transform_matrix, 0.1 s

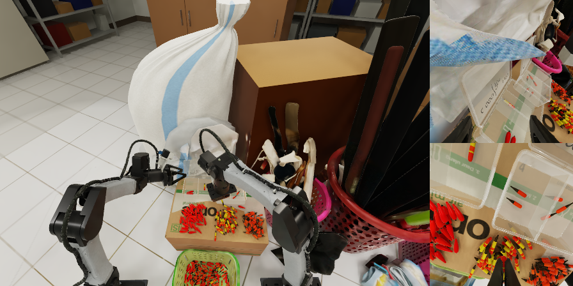R 296 -70 90, 10 1 -100, 33 -94 3, 4. L 417 103 93, 30 -91 -29, -79 -40 46, 60. Camera -91 -52 800, 70 0 -71, -1 -100 -2
right matrix: 0.940 0.326 0.096 0.296 0.327 -0.945 0.006 -0.070 0.093 0.026 -0.995 0.090; gripper: 0.004
left matrix: 0.539 -0.788 0.299 0.417 -0.086 -0.405 -0.910 0.103 0.838 0.465 -0.286 0.093; gripper: 0.060

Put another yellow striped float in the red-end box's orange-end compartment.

right matrix: 0.923 0.084 0.377 0.334 0.086 -0.996 0.011 -0.022 0.376 0.022 -0.926 0.103; gripper: 0.000
left matrix: 0.537 -0.789 0.299 0.417 -0.086 -0.404 -0.911 0.104 0.839 0.463 -0.285 0.093
